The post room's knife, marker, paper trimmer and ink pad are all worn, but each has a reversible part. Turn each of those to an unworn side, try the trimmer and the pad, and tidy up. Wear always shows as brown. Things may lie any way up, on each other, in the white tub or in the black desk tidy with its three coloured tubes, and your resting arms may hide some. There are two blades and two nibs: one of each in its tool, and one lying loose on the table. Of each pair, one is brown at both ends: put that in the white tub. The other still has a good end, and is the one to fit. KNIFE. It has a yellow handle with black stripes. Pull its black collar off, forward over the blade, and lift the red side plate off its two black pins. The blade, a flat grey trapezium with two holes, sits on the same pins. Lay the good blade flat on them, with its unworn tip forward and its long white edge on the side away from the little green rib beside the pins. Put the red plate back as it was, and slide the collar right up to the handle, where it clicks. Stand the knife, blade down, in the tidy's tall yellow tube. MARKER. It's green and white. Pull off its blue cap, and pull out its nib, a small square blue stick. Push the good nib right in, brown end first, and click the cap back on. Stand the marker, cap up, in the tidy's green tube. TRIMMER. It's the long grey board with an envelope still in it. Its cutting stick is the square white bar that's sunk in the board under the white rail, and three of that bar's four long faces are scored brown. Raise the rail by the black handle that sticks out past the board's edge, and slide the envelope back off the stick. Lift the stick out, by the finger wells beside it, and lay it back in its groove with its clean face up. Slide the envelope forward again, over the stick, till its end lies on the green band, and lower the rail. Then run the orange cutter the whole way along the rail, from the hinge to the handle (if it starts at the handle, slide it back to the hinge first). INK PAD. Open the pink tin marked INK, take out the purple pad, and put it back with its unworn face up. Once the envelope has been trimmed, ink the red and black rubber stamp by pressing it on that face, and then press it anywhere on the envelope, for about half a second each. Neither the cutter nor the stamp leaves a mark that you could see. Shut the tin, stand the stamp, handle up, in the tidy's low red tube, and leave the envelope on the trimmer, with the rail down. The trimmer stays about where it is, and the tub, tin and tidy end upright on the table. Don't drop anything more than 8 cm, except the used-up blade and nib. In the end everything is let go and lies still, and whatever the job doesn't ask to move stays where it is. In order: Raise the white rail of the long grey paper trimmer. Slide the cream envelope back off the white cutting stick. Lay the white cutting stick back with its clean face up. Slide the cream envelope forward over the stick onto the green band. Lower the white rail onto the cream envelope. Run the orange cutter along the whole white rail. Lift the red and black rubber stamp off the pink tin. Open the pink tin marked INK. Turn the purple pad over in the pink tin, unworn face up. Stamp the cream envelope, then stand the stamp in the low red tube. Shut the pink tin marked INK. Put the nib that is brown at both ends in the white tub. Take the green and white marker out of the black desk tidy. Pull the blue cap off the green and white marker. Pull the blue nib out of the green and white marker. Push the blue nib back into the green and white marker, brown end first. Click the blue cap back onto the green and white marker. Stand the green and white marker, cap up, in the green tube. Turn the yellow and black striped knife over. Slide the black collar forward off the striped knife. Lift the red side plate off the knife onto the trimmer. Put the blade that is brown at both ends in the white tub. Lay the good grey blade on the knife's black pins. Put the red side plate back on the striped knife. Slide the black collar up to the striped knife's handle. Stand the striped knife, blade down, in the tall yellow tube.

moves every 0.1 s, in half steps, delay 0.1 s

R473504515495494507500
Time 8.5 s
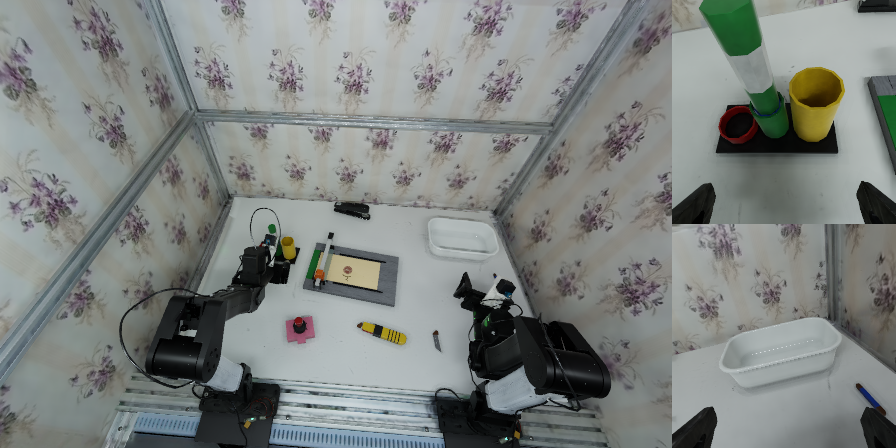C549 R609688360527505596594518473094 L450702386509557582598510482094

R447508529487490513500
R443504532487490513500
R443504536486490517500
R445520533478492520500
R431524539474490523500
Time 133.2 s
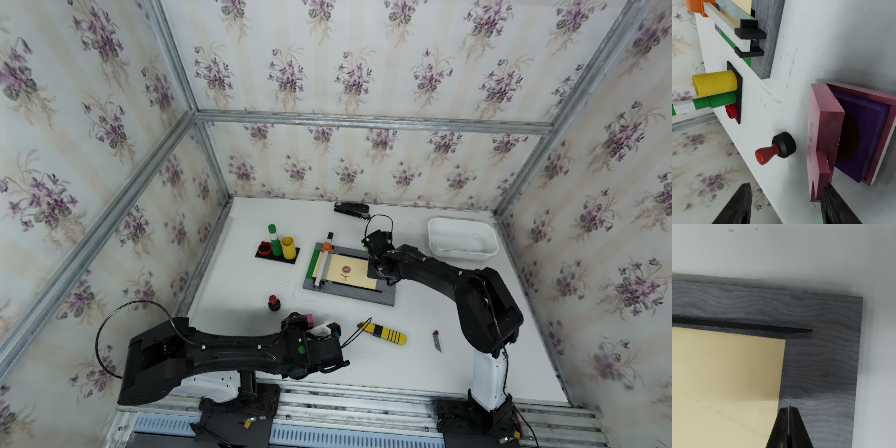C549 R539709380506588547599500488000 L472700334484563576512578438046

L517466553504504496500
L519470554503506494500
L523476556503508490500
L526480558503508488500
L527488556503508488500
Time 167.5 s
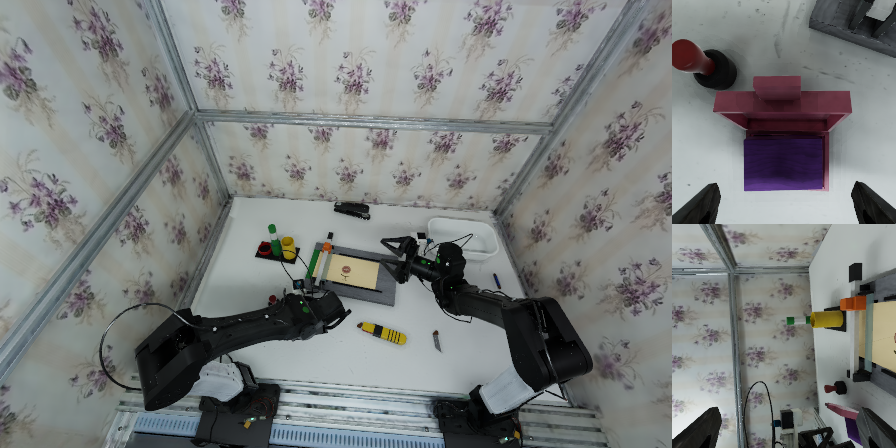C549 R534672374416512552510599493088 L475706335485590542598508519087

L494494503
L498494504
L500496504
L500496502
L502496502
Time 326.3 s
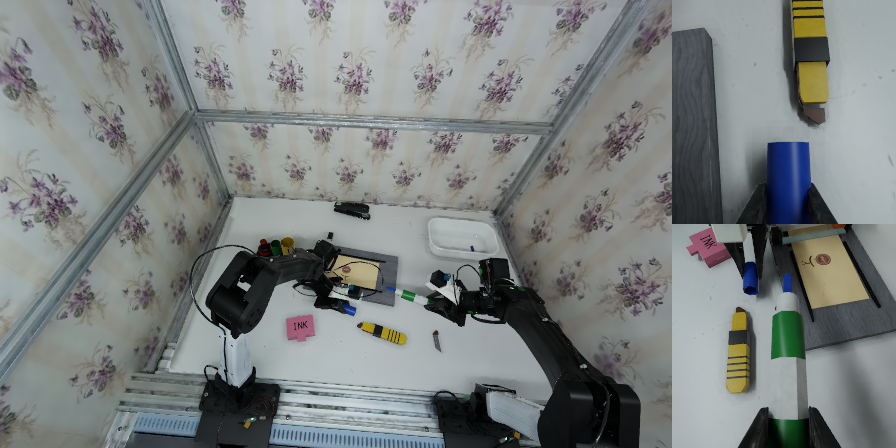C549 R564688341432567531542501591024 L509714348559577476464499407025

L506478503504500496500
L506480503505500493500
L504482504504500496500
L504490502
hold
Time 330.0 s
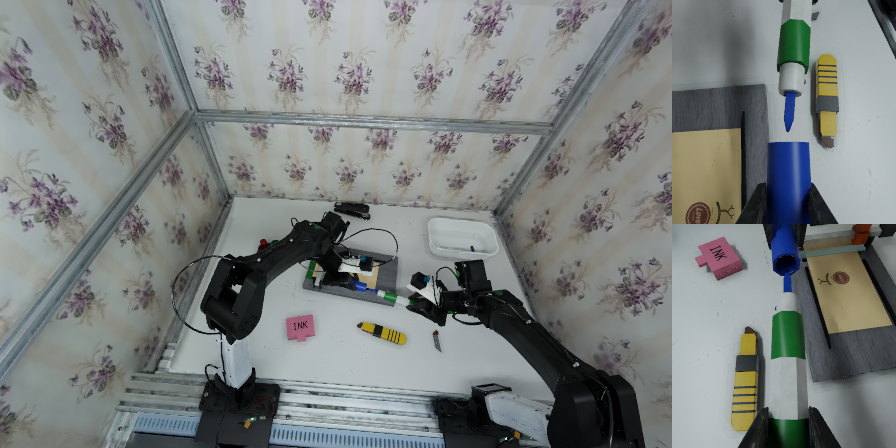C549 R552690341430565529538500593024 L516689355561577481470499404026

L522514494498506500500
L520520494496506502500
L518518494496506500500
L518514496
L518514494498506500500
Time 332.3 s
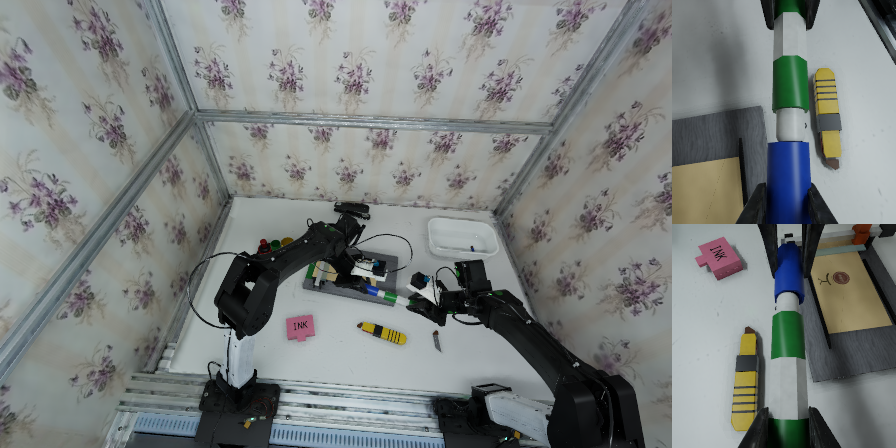C549 R552690341430565529538500593024 L524691353559577476463500407026

L512496495
L512496495
L511494493
L511494493
L509494493
L509494493
L509494493
R498496500 L510494495
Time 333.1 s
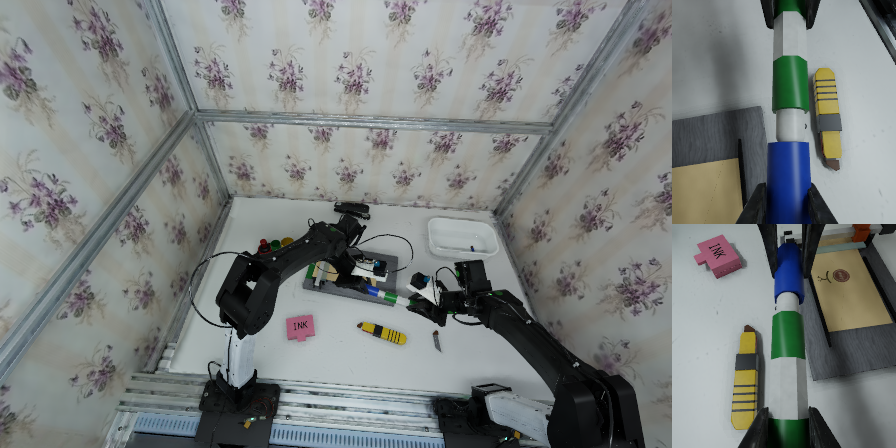C549 R552690341431566529538500592024 L525691353559577476463499407026

R498496500 L510492495
R498496502 L510492495
R498496502 L510492495
R498496502 L508492495
R496496502 L506494497
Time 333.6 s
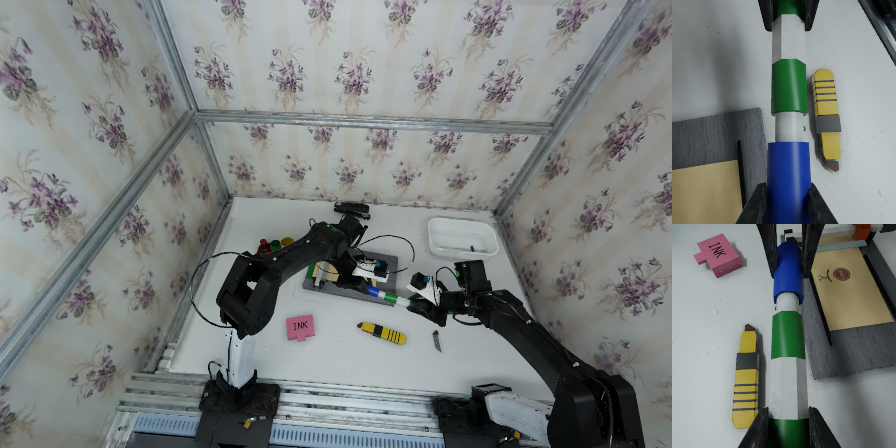C549 R552690341430566528538500592024 L526691352559577475461500408026

R500498502 L491502507
L487502509
L489502507
L490504505
L490504505
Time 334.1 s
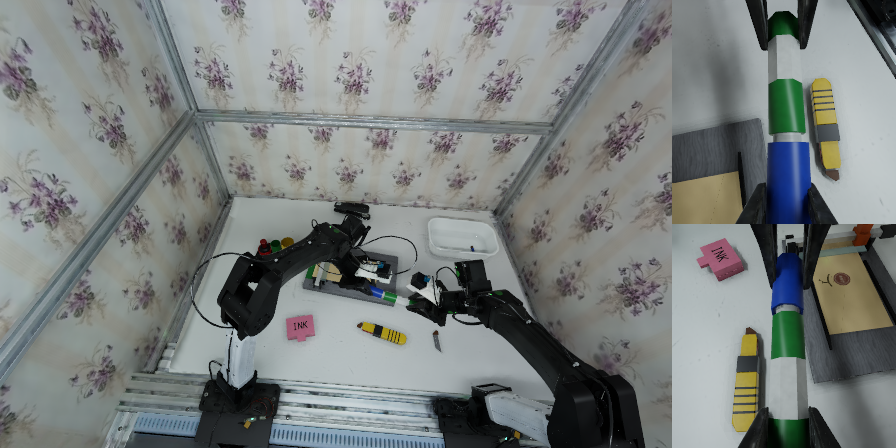C549 R552690341430565529537500593024 L528690351560576475460501408026

L490506503
L492506503
L492506503
L492506503
L498506500
L504506498
L506506497
L512504495
L517504492
L517504492
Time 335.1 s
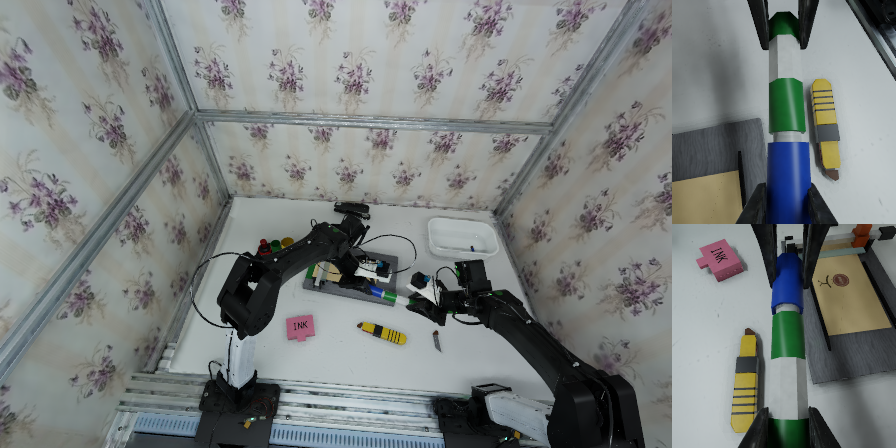C549 R552689341430565529538499593024 L527690351560575475461500408026

L516504496
L516504496
L514502499
L514502499
L514502499
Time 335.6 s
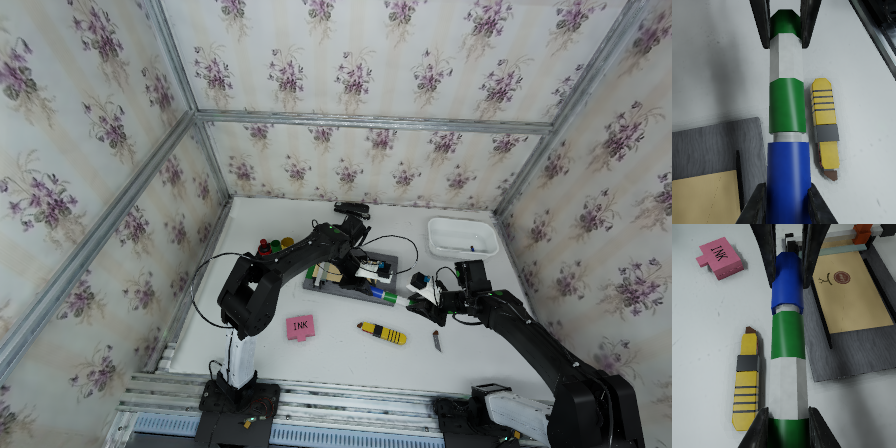C549 R552690341430565528538500593024 L528690351559576475462499408026

L514500499
R498496502 L512500499
R498496502 L508498501
R498496502 L504496502
R498496502 L502496504
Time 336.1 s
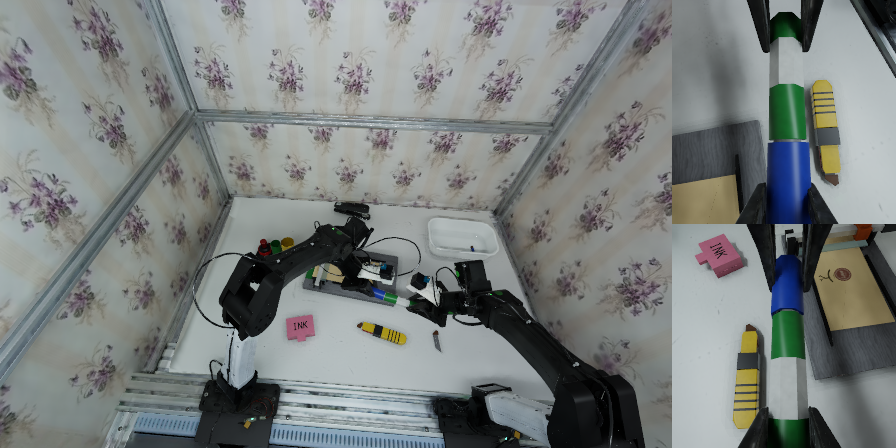C549 R552690341431566528538501592024 L529691350559577475462500408026

R498496502 L502496504
R498496502 L502496502
R498496500
hold
hold
L500500502500500500521
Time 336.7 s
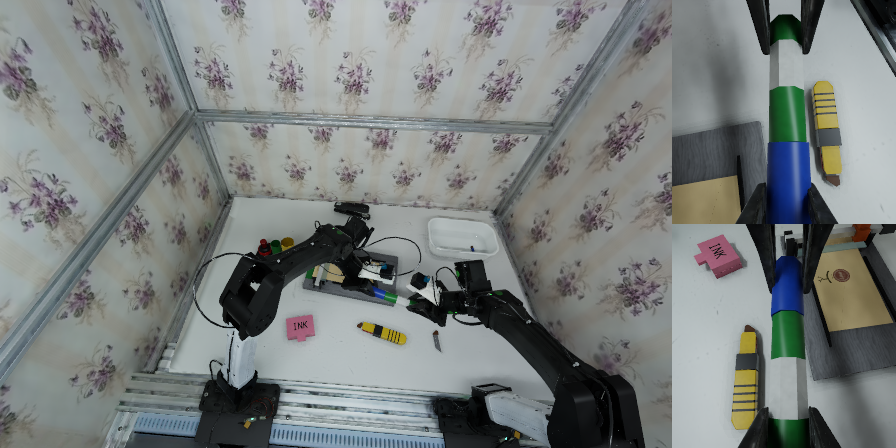C549 R552690341431566529538500592024 L529691351559577475461500408026

R498496500 L500498502500500500521
L498500500500500500514
L495506494
L493508493
L493508493
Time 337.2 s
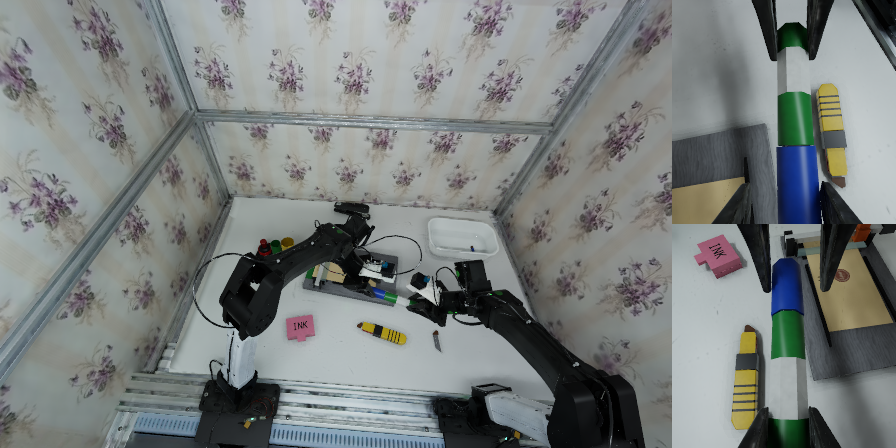C549 R552690341431566529538500592024 L530689352561576477461502408046

L478488500
L462470506
L453450509
L448432519
L461442510
L474458498
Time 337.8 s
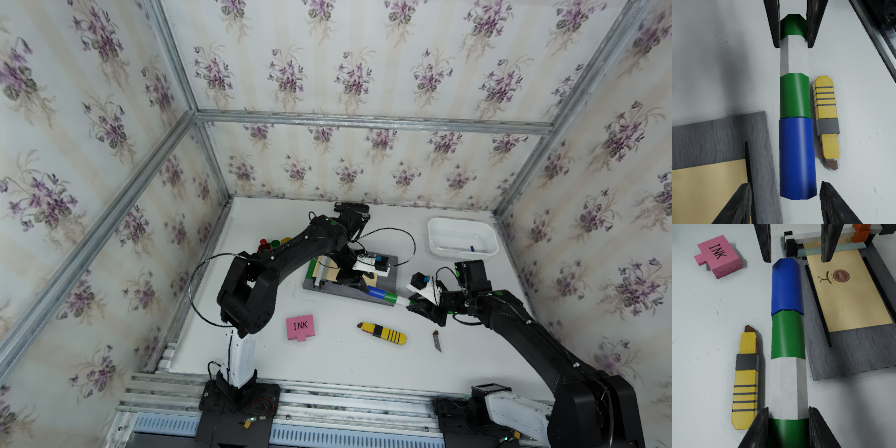C549 R552690341430566529538500592024 L525685354559577476463500407046

L485474487
L491476491
L493476495
L494474497
L496476498
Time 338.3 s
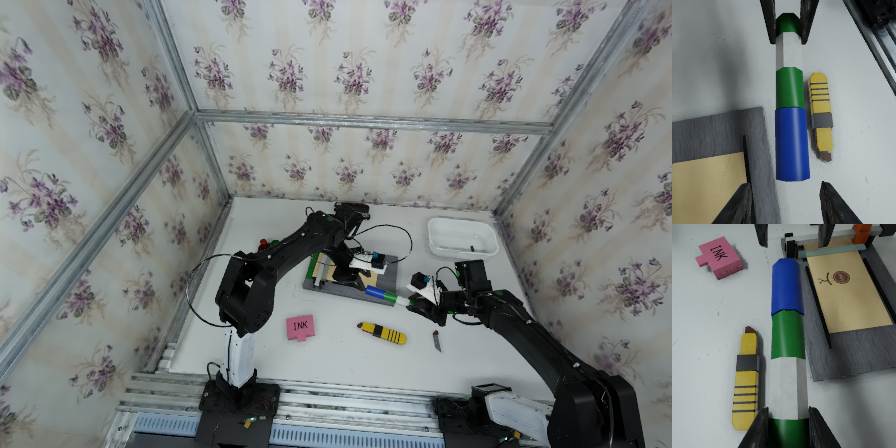C549 R552690341430566529538500593024 L523684354558577474462498408046

L498480500
L498490500
hold
L498504502
L498504502
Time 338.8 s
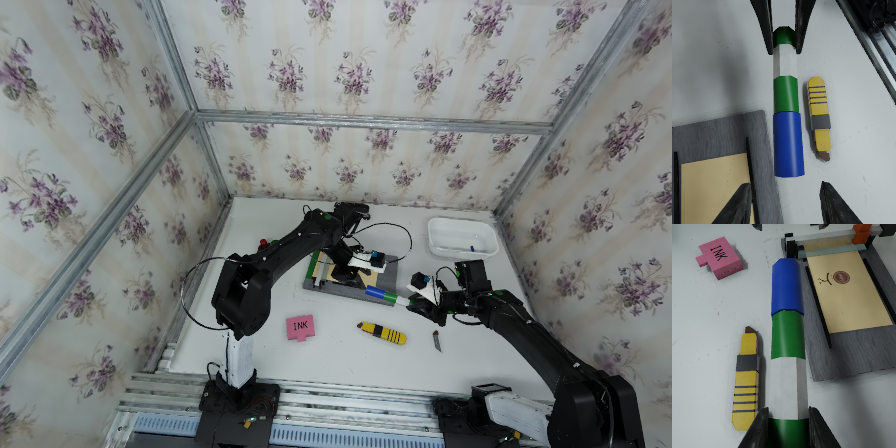C549 R552690341430566529538500593024 L522680353560576475461501408046

L498504502
L500504500
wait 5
L496500504489488495500
L493498509481476488500
L489496513474466480500
L489488515472460477500
L496476518471460475500
L502472520473460472500
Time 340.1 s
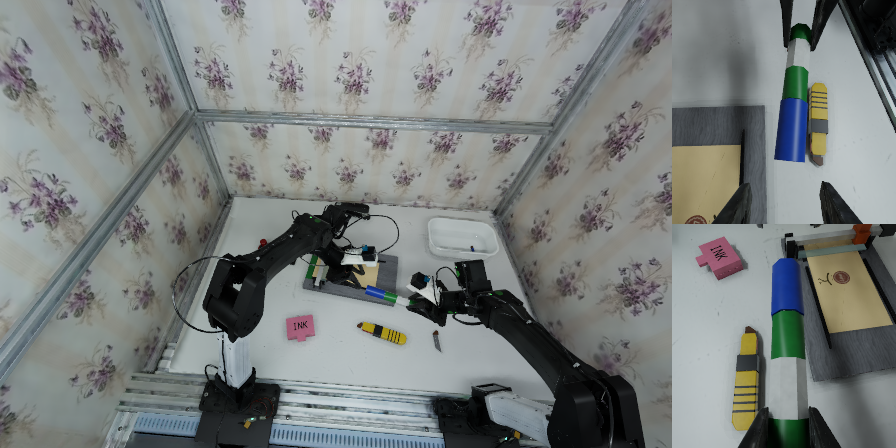C549 R552690341430566529538500593024 L519682355568569476476490403046

L502474522471458471500
L500478522471458471500
L500476526471458471500
L503472528473458470500
R498470504 L503470528475460472500
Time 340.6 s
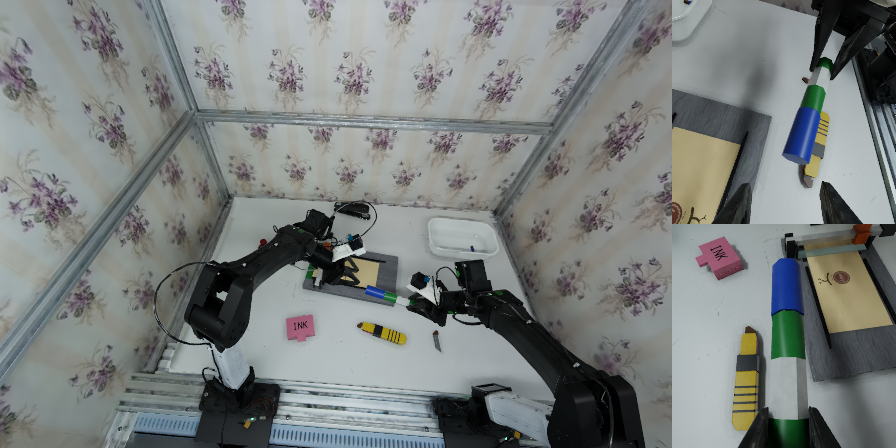C549 R552690341430566529538500593024 L516680357582555484500473404046

R499442506 L503470528477462472500
R498436504502502500490 L505472528484470477500
R498434500 L503474530484470477500
R498442496492506499490 L501474530484468477500
R500454498490506499490 L500476524486472479500
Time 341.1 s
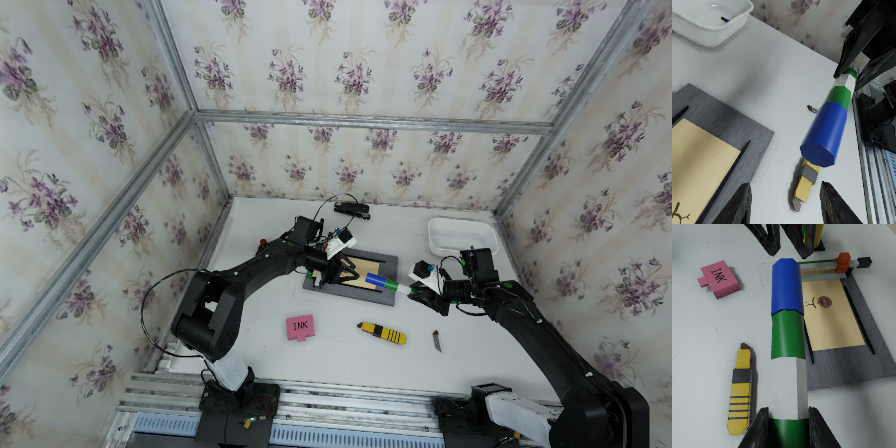C549 R551677344429563533538494592024 L516679360590543495516457411046

R499456506490508499490 L498472526484468477500
R499460510490510499490 L499470532484464475500
R496458520490512499490 L495470535479460474500
R497464528492514499490 L494470539479456474500
R494472539492518501490 L494466545479452474500
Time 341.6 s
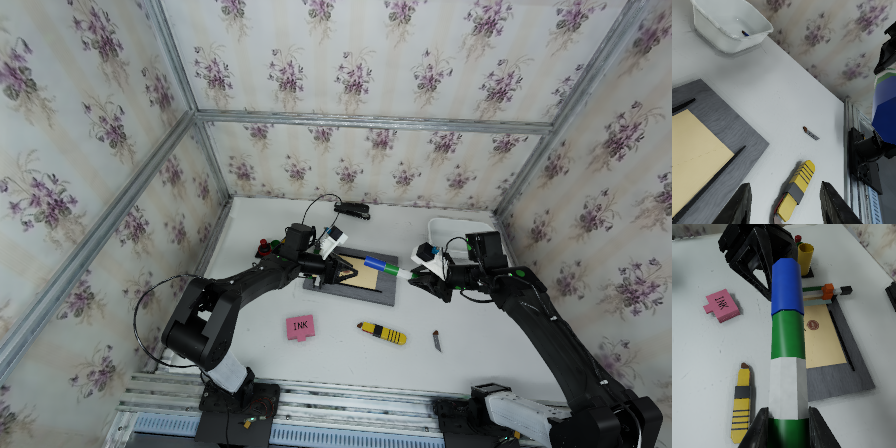C549 R549661347428559536540493591024 L514678361594533506526440424046

R492474547492520503490 L492466547481450474500
R487474557496522504490 L495464549481448472500
R484472568501524506490 L495464549481448472500
R481480570505526510490 L495462549479448470500
R479484574505528512490 L496460547481448470500
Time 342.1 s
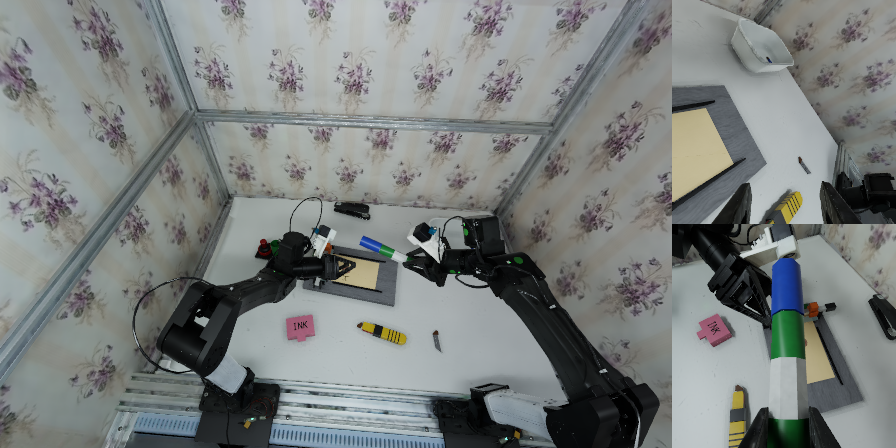C549 R544653354428556541547496588024 L513677366593525525536424445046

R477494577507528515490 L499462548481448470500
R475500579508528517490 L499464548479448470500
R475514577508528519490 L507466556479448470500
R475528573508528521490 L514474561479448472500
R478542568508526521490 L511480551488460479500
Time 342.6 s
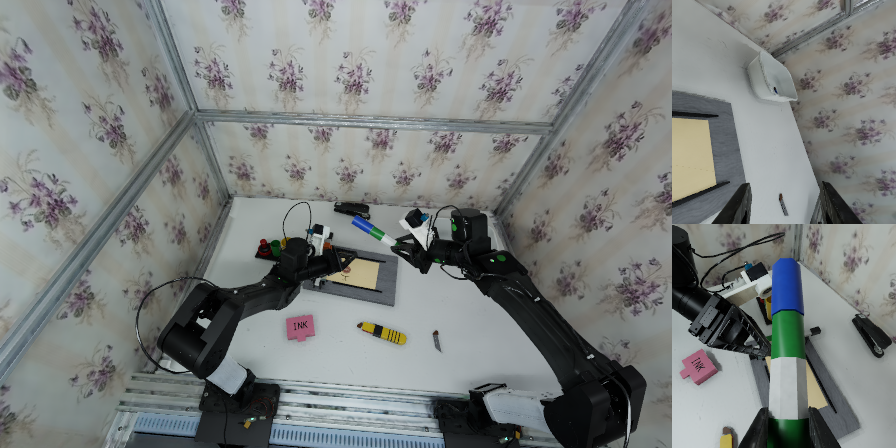C549 R538651364427545550556498583024 L514674372587520544536412469046

R480548564508524521490 L502484544495470484500
R484554560510524521490 L495476537503478488500
R485560554512522519490 L497472530507484489500
R490566547512520517490 L498474524509488491500
R496562543511518515490 L500476522509488493500
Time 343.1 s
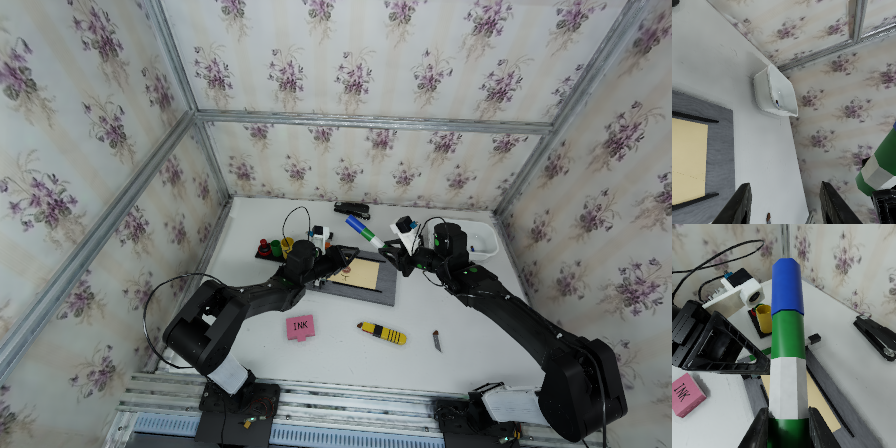C549 R532663370426537556562505578024 L516675375583519552534408479046

R500550538513516511490 L500480518509492493500
R503540532513514509490 L499484512506494495500
R505532528513512507490 L501490506
R506532524510512503490 L502496500
R508534519506512501490
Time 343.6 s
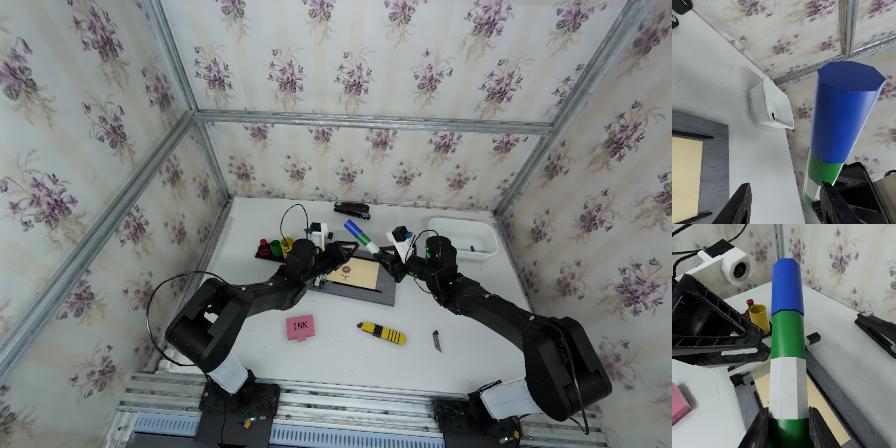C549 R530672373425530559564507577024 L515672378581515557533408478046

R508532517504512502490
R510534517504512500490
R510534517502512500490 L502504498
R511536515502512500490 L500504498
R511536513502512500490
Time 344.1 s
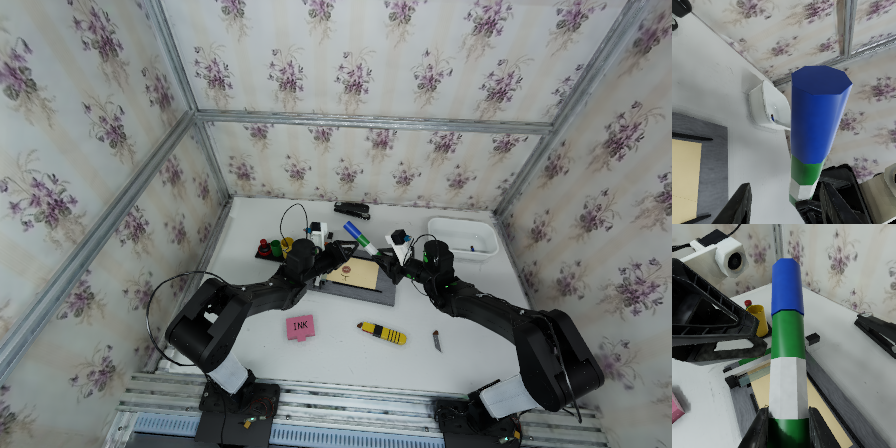C549 R530675374425528560564507577024 L515672378581514557532408478046

R511532513502510498490
R511526513502510498490
R511520513502510498490
R511520513502510498490
R513522511500510498490
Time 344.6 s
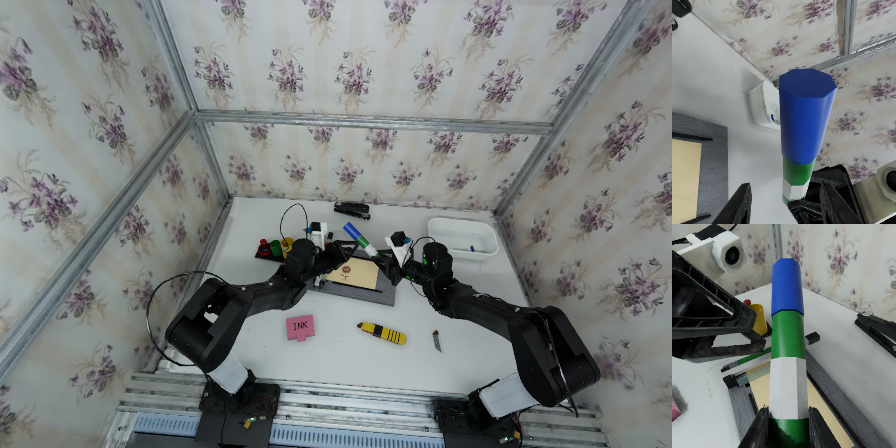C549 R530677374425527560564506576024 L515672378581514557532408478046

R513522511500510498490
R511522509498510498490
R509512509500508498490
R507502507
R502498504
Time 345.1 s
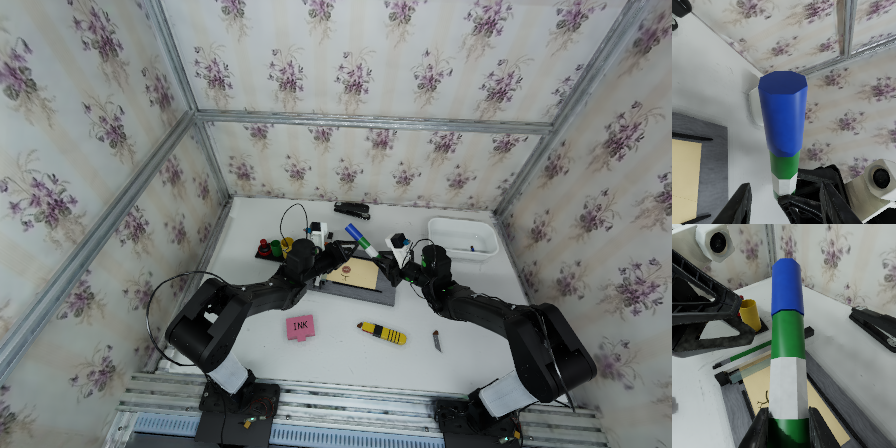C549 R531680375428528563567506574024 L515672378581514557532408478046

hold
hold
hold
hold
L515504507
L525506514
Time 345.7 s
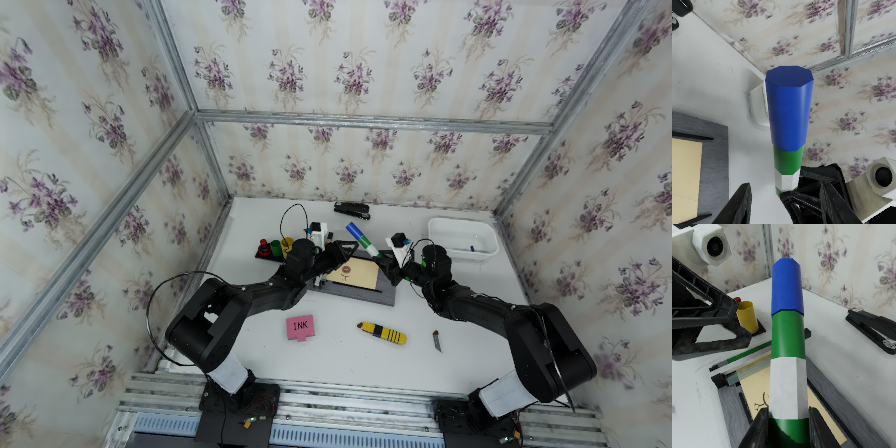C549 R531679375428528564568505573024 L515672378581515557533408478046

L530504517
L528498519
L522492518
L518490520504498498500
L516490519
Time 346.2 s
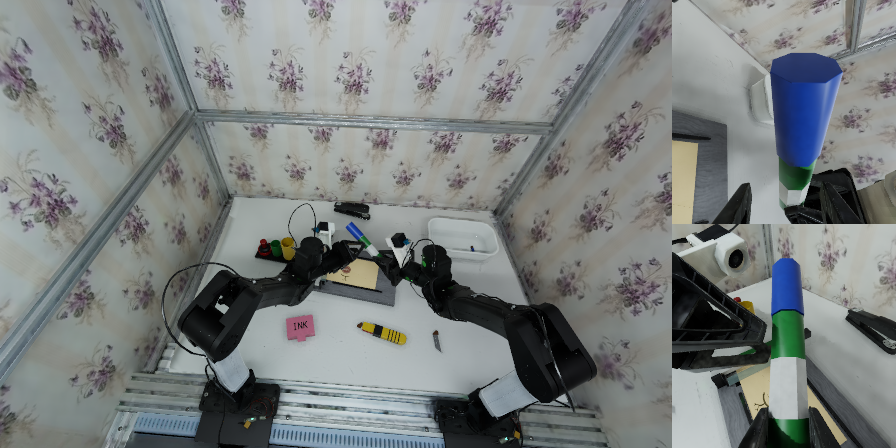C549 R531679375428528564568505573024 L521675380582517555533408479046

L511490515
L511492513
L513492515
L516490517504496496500
L511488515504496496500
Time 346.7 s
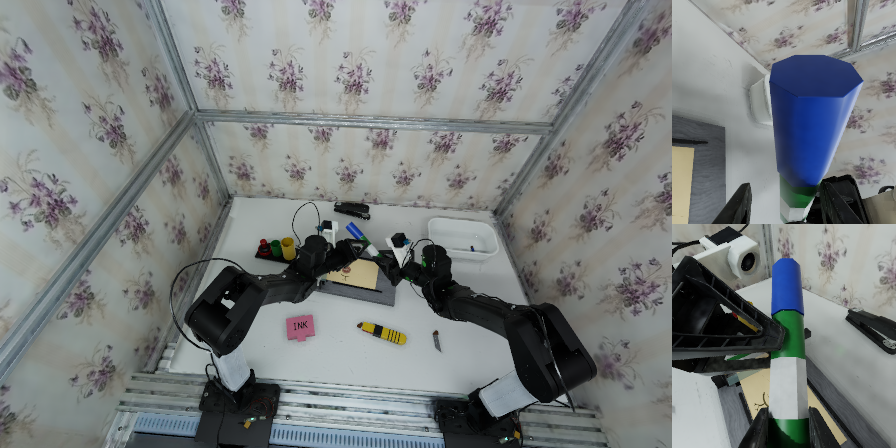C549 R531679375428528564568505573024 L523676382582517554533408479046

L505486512504496496500
L501484510506496495500
L501482510506496495500
L501484510506496495500
L501484510506496495500
L501484508504496496494
L500488504502498498494
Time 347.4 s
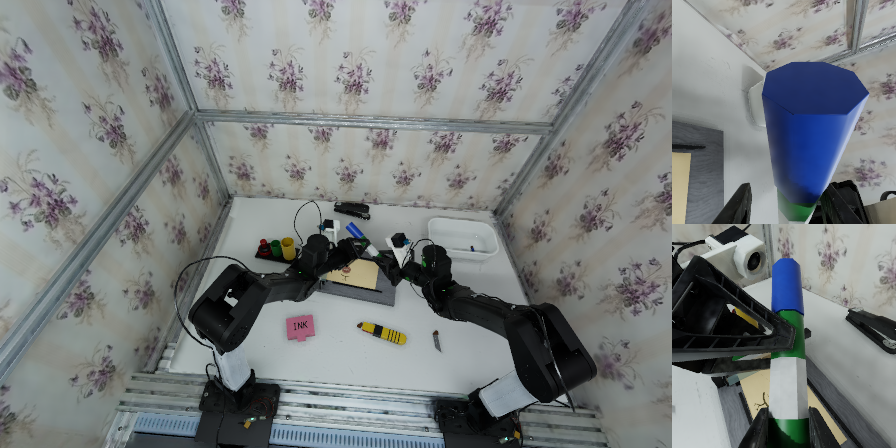C549 R531679375428528564568506573024 L524675383582516555533408478045

L500494502502498498488
L500496500500500498488
L500498498500500500488
L500500498500500500488
L500502498500500500488
